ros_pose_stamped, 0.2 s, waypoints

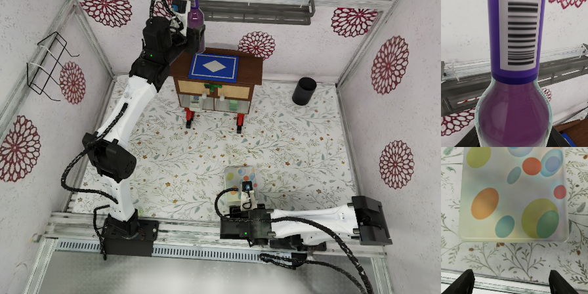R 78 -106 93, 53 7 -85, 12 -99 0, 70. L 559 91 438, 90 -42 -7, -42 -91 -1, 53. Camera -122 -21 935, 46 1 -89, 5 -100 1
right_pose: {position: {x: 0.0784, y: -0.1056, z: 0.0928}, orientation: {x: -0.959, y: -0.059, z: -0.275, w: 0.019}}
right_gripper: {position: 0.0696}
left_pose: {position: {x: 0.5594, y: 0.0910, z: 0.4384}, orientation: {x: 0.714, y: -0.162, z: 0.666, w: 0.144}}
left_gripper: {position: 0.0532}

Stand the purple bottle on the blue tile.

right_pose: {position: {x: 0.0785, y: -0.1058, z: 0.0928}, orientation: {x: -0.959, y: -0.057, z: -0.276, w: 0.018}}
right_gripper: {position: 0.0698}
left_pose: {position: {x: 0.5318, y: -0.0092, z: 0.4288}, orientation: {x: 0.702, y: -0.208, z: 0.655, w: 0.186}}
left_gripper: {position: 0.0397}
